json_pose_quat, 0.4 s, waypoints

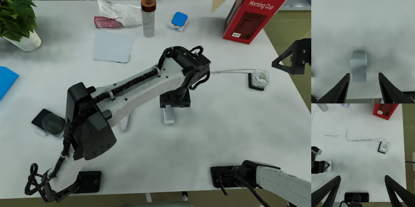R 278 -351 317, 51 -1 -86, 1 -100 2, 94. L 272 -74 73, 0 -2 -100, 0 -100 2, 62. Camera 67 10 559, 40 -3 -91, -3 -100 1
{"right": {"position": [0.278, -0.351, 0.317], "rotation": [0.007, 0.964, 0.009, 0.264], "gripper": 0.094}, "left": {"position": [0.272, -0.074, 0.073], "rotation": [0.012, 1.000, 0.000, -0.001], "gripper": 0.062}}

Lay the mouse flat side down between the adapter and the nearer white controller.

{"right": {"position": [0.277, -0.351, 0.317]}, "left": {"position": [0.261, -0.024, 0.119], "rotation": [0.000, 0.998, 0.056, -0.007], "gripper": 0.063}}
